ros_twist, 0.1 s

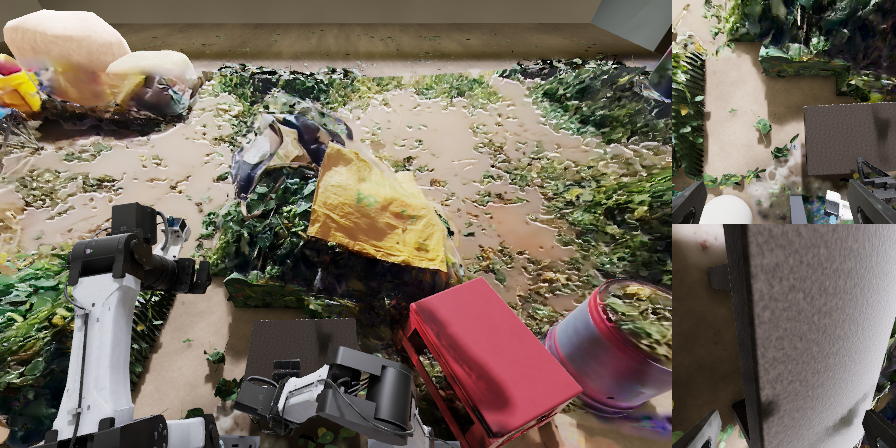R 169 77 183, 59 9 -81, 80 5 59, 95. L 269 278 502, 45 1 -89, 0 -100 -1, 95. Camera -105 -60 1061, 70 2 -71, 2 -100 -1

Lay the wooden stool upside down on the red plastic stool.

right_twist: {linear: {x: 0.040, y: -0.006, z: -0.062}, angular: {x: 0.03, y: -0.26, z: 0.00}}
right_gripper: {position: 0.095}
left_twist: {linear: {x: 0.000, y: 0.000, z: 0.000}, angular: {x: 0.00, y: 0.00, z: 0.00}}
left_gripper: {position: 0.095}
